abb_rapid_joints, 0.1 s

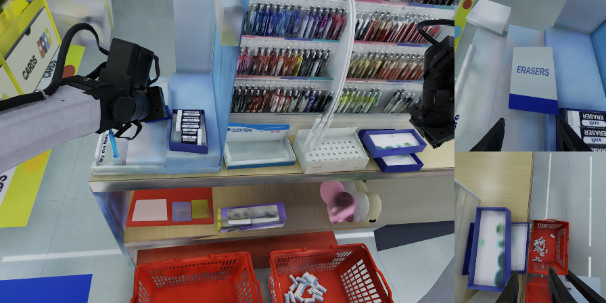R joints -28 119 105 -60 30 56, 370 -602 145, -1 -56 -83, -100 -2 2, 29. L joints -29 131 108 -20 -11 -27, 555 33 123, 73 -19 -65, -6 -98 21, 54. Camera 53 -5 553, 62 -21 -76, -20 -97 11
T_ROB_R: MoveAbsJ [-28.1,118.5,105.4,-59.9,30.4,56.1], vmax, fine, tool0;
T_ROB_R: g_MoveTo 29.4;
T_ROB_L: MoveAbsJ [-29.4,131.0,108.3,-19.9,-10.9,-26.7], vmax, fine, tool0;
T_ROB_L: g_MoveTo 53.8;

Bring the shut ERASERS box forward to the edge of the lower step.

T_ROB_R: g_MoveTo 29.8;
T_ROB_L: MoveAbsJ [-28.1,132.6,112.8,-23.1,-5.4,-30.1], vmax, fine, tool0;
